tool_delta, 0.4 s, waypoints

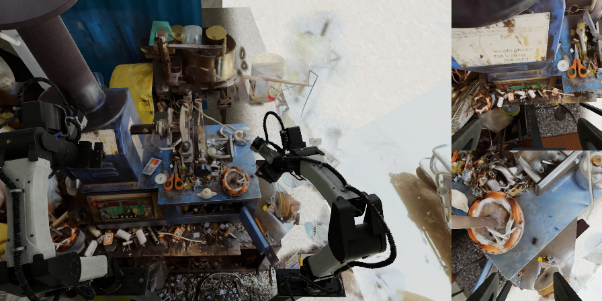R 142 816 489, -46 82 32, 62 4 79, 53. L -380 631 411, 1 88 47, 100 -1 0, 94. Camera 933, 1 82 57, 100 -2 0

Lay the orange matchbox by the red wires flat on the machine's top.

R503414492465504521506 L500500500
